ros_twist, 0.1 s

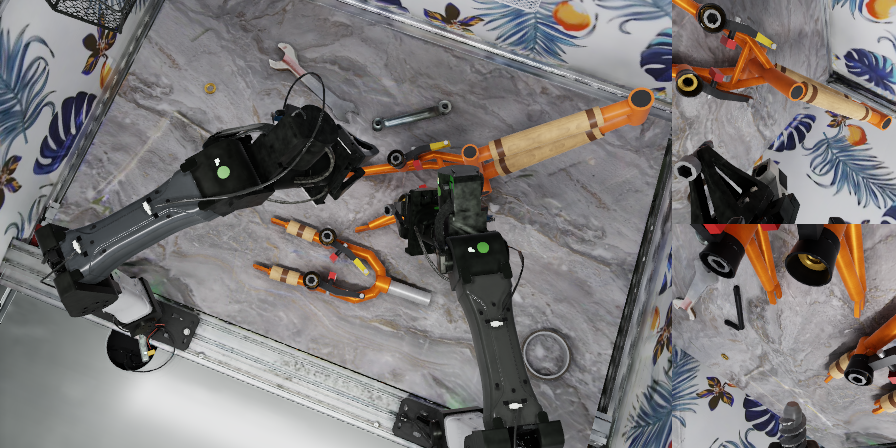R 311 -80 204, 28 54 -79, -83 -28 -49, 12. L 326 -1 324, 53 -55 -65, 65 -24 72, 39. Camera 15 -73 1181, 23 8 -97, 35 -94 0

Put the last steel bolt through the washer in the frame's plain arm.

right_twist: {linear: {x: 0.099, y: -0.005, z: 0.063}, angular: {x: 0.29, y: -0.12, z: -0.27}}
right_gripper: {position: 0.000}
left_twist: {linear: {x: 0.030, y: -0.027, z: -0.036}, angular: {x: 0.00, y: 0.00, z: 0.00}}
left_gripper: {position: 0.040}
